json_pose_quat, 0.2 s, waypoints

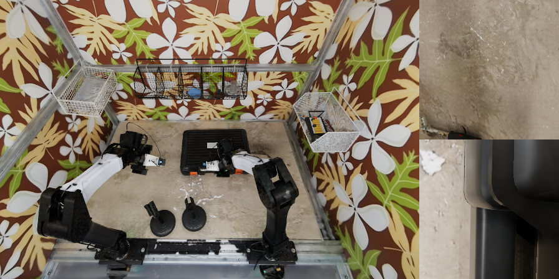R 358 -88 31, 20 37 -91, 97 4 23, 16. L 366 246 130, 46 -8 -89, -87 15 -46, 89. Camera -101 -70 889, 62 2 -79, 1 -100 -2
{"right": {"position": [0.358, -0.088, 0.031], "rotation": [0.056, -0.660, -0.720, -0.209], "gripper": 0.016}, "left": {"position": [0.366, 0.246, 0.130], "rotation": [0.155, -0.625, 0.743, -0.182], "gripper": 0.089}}

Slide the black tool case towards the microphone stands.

{"right": {"position": [0.345, -0.041, 0.057], "rotation": [0.072, -0.606, -0.751, -0.253], "gripper": 0.000}, "left": {"rotation": [0.155, -0.626, 0.743, -0.182], "gripper": 0.090}}
